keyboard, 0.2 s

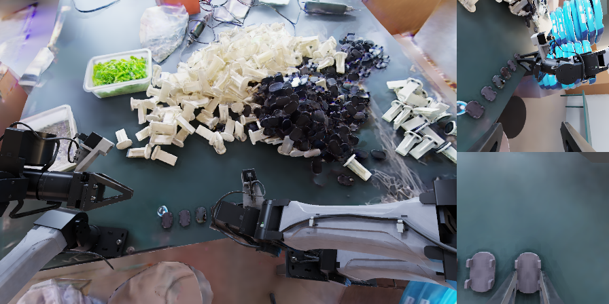R 37 615 164, -6 87 50, 99 -1 13, 27. L -232 448 155, 92 39 1, 37 -85 -38, 62. Camera 632, -3 87 48, 100 4 0

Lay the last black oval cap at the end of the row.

R> x10
